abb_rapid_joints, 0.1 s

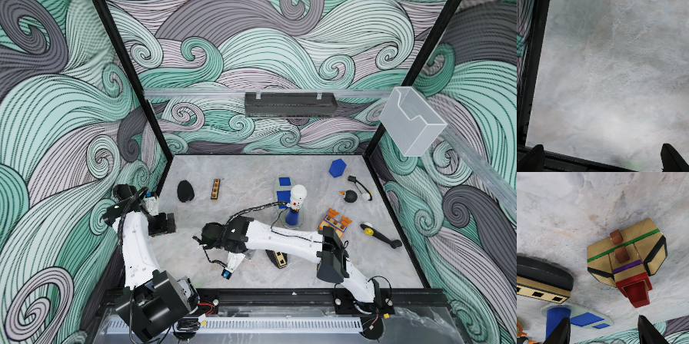R joints 76 131 125 -84 21 -75, 166 111 120, 36 -9 -93, 47 88 10, 52. L joints 34 67 64 -73 5 17, 196 412 170, 25 6 -97, 27 -96 0, 94. Camera -138 68 869, 66 -1 -75, 0 -100 0
T_ROB_R: MoveAbsJ [76.2,130.9,125.3,-84.1,21.4,-75.4], vmax, fine, tool0;
T_ROB_R: g_MoveTo 51.8;
T_ROB_L: MoveAbsJ [33.7,67.5,64.0,-72.8,4.7,17.4], vmax, fine, tool0;
T_ROB_L: g_MoveTo 93.7;

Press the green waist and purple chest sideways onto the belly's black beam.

T_ROB_R: MoveAbsJ [78.0,131.4,128.6,-83.3,26.0,-89.4], vmax, fine, tool0;
T_ROB_L: g_MoveTo 93.6;
